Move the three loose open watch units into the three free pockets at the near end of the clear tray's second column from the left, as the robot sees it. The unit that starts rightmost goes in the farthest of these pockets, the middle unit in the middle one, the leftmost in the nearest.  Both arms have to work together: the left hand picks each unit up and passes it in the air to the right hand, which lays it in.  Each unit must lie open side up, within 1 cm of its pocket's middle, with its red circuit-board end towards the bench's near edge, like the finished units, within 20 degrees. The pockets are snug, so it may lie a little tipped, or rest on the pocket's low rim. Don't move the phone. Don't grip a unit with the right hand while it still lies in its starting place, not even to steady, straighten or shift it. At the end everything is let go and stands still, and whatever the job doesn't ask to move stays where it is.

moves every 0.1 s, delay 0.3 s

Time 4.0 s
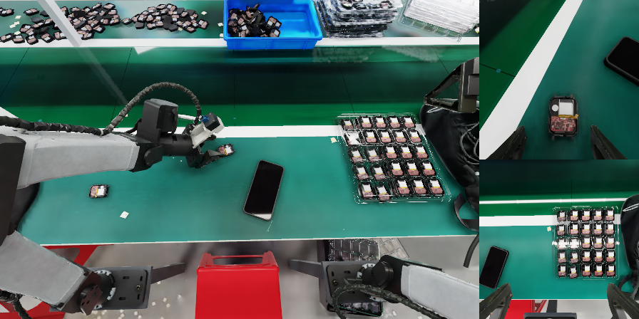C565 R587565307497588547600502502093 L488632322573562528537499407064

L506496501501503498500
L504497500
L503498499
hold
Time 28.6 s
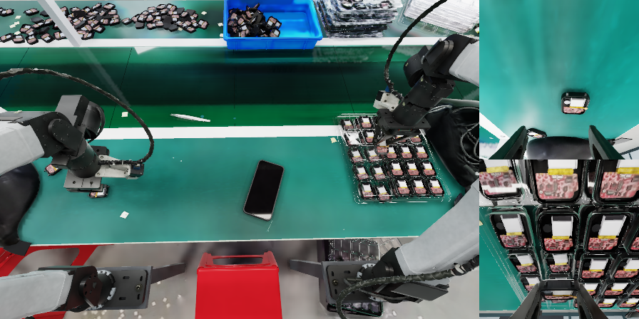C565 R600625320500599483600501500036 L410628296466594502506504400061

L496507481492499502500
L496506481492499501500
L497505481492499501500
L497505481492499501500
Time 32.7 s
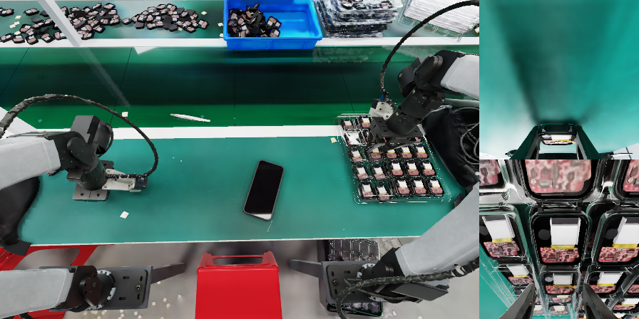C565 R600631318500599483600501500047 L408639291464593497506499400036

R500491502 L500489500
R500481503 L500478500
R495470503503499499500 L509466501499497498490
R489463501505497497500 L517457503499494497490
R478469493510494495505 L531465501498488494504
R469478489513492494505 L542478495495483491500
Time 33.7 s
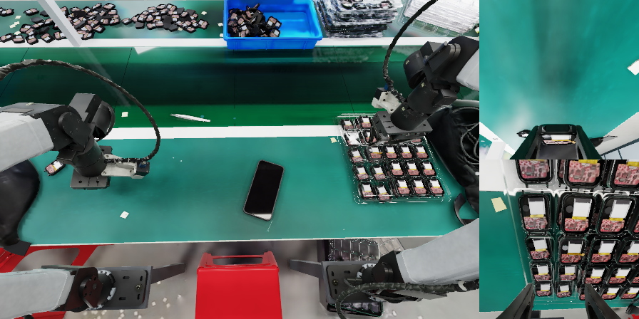C565 R593619315505600494600495508050 L416627294469595494513499401036

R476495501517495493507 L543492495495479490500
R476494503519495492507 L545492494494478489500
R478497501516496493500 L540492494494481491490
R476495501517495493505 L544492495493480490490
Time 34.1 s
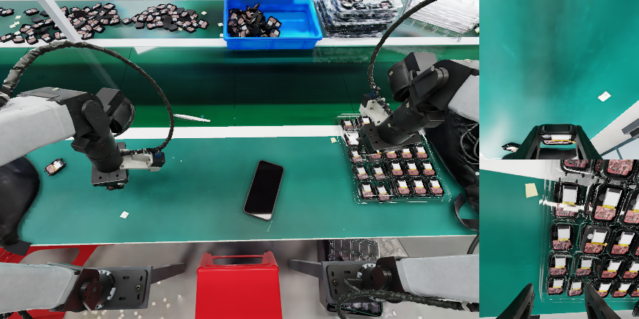C565 R584617310511599509598487516053 L428626294479597485530491405036

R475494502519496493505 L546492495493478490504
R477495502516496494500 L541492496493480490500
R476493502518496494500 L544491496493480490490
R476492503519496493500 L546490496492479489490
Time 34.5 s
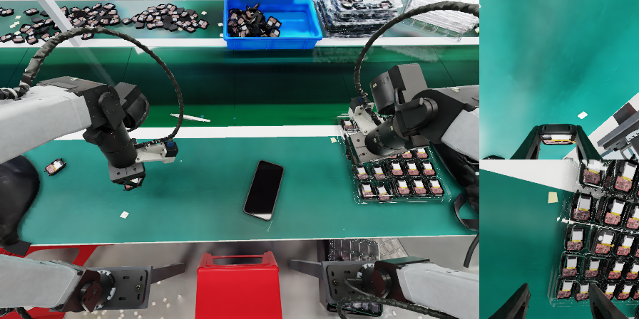C565 R577616307516596523595479522060 L439625295489597480543486411036

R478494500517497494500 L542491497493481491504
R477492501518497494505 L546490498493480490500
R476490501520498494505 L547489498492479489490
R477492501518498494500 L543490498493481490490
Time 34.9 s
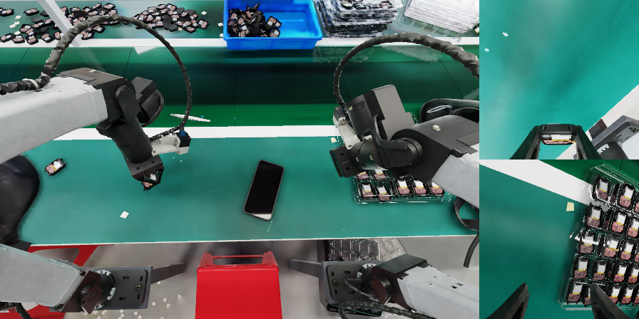C565 R568615304519590539591469527061 L450624295502597475556478420036

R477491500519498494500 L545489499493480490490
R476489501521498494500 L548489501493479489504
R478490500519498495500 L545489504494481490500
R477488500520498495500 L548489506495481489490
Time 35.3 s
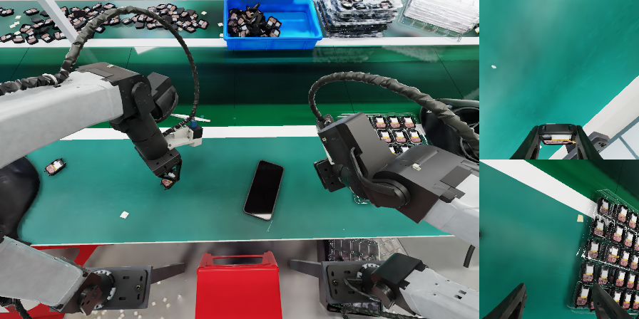C565 R559614301520582553586460530065 L462622296514595472566470431036

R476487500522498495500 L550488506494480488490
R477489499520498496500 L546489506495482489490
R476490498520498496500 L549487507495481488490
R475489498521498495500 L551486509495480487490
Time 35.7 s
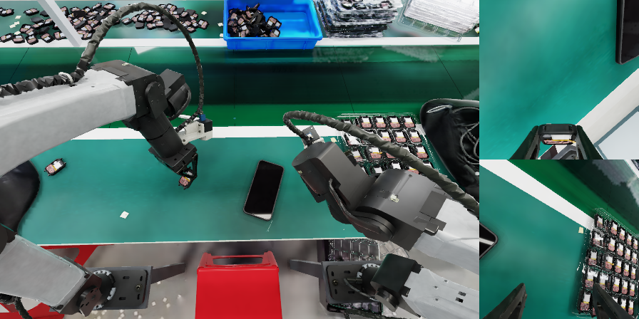C565 R551612298520572567581449530065 L473620296526592472574462444036

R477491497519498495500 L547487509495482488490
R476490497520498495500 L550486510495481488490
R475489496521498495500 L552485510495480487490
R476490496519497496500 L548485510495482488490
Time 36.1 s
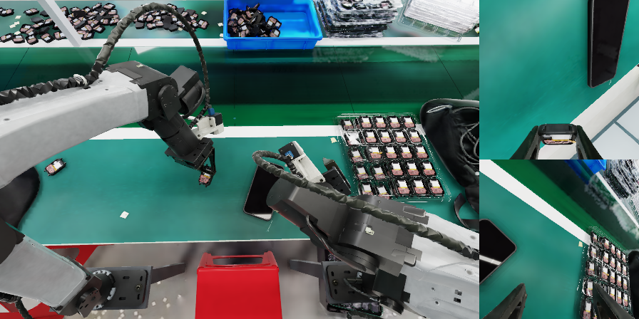C565 R542610295517559579575440529065 L485618298538589474579454459036

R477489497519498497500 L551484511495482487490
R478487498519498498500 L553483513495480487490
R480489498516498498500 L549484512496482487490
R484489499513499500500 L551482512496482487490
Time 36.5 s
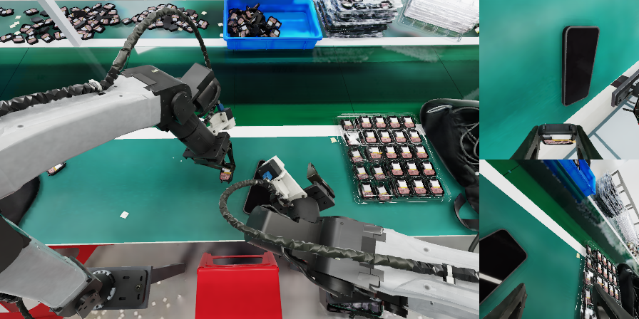C565 R534609292514546588568431525065 L496616299548585478581447474036

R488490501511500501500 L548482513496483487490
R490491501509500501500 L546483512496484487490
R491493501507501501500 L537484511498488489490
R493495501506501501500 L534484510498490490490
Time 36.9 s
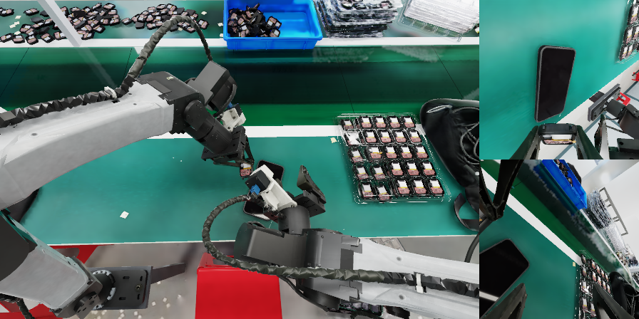C565 R530607291512534593565426519065 L509614301559579485579440493036

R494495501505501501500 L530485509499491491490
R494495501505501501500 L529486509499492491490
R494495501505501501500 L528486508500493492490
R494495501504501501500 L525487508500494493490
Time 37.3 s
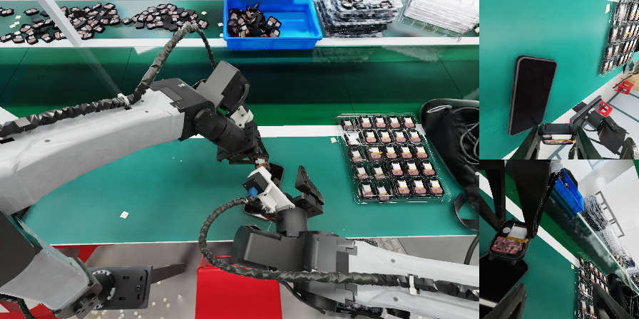C565 R529607291512532594565426517065 L516613303564576489576435502036

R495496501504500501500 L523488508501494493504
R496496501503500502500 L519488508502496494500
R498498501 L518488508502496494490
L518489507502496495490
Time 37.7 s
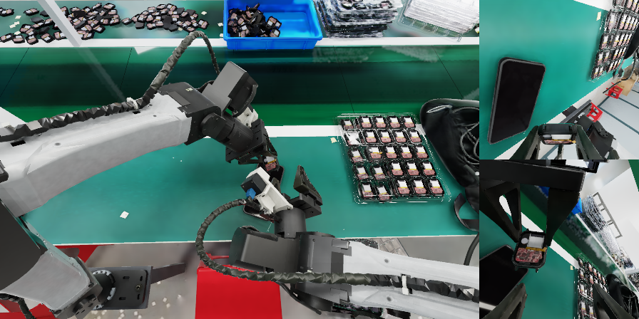C565 R528606291512529595565425515065 L521612304568573492573433510036

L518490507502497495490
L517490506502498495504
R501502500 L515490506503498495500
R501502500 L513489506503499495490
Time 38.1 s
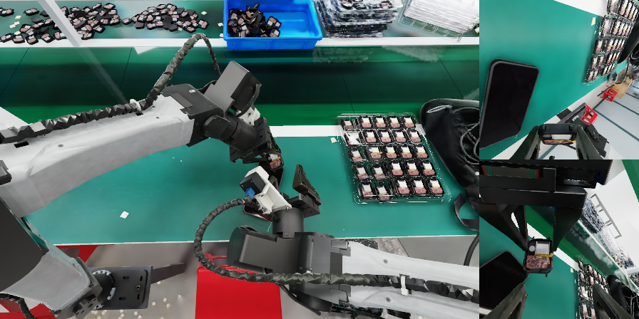C565 R527605291512528595567427513065 L523611304570572494572431513036

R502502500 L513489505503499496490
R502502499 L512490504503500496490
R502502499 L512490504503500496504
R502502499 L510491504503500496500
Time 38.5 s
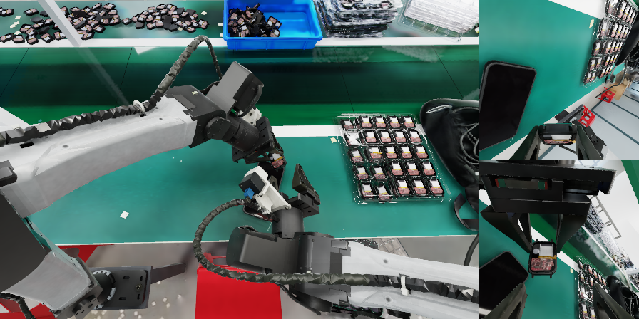C565 R527605292511527595566426513065 L524611305570571495571431514036

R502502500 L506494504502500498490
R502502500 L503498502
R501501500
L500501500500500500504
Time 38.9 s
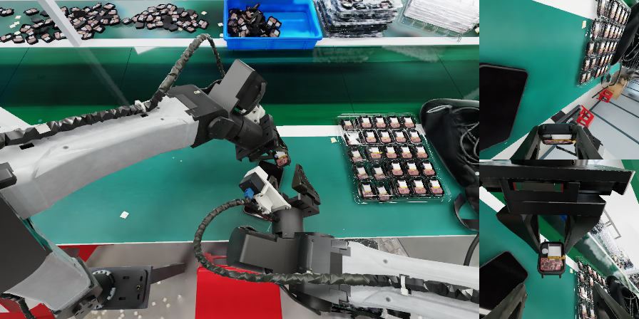C565 R527605291512527595566426513065 L526609306572569497569428513036

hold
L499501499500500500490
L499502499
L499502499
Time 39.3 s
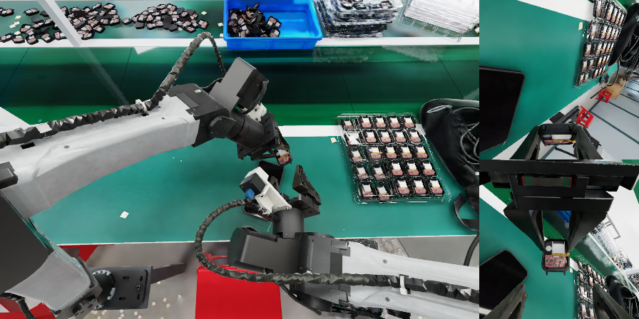C565 R527606291512528595565426513065 L527608306573569497568428512036

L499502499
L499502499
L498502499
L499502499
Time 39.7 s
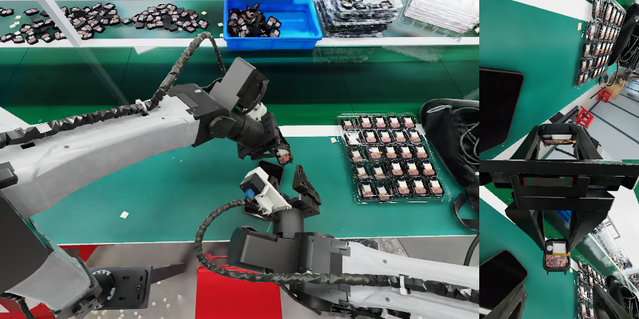C565 R527606291512528595565426513065 L527608306573568497568428512036

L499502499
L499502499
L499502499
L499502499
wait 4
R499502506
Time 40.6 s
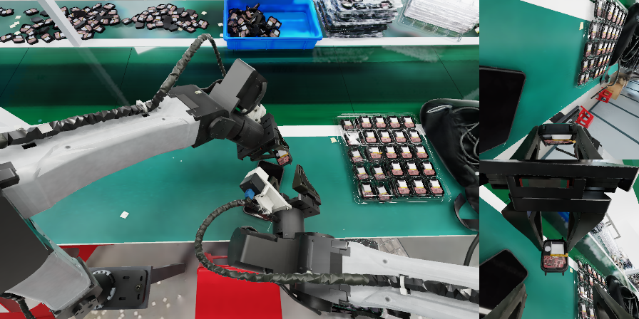C565 R527606291512528595565425514065 L527609306573569497569428512036

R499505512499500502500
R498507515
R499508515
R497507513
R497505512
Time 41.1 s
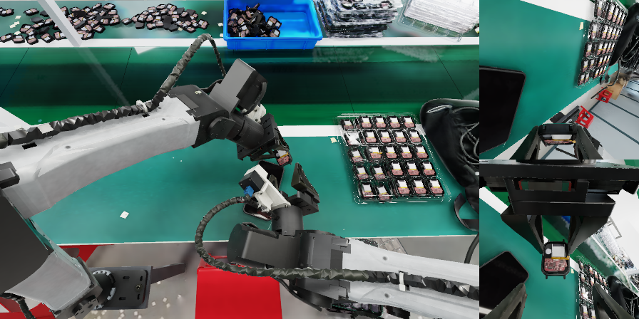C565 R527607293512528595566426514065 L527609306573569497568428512036

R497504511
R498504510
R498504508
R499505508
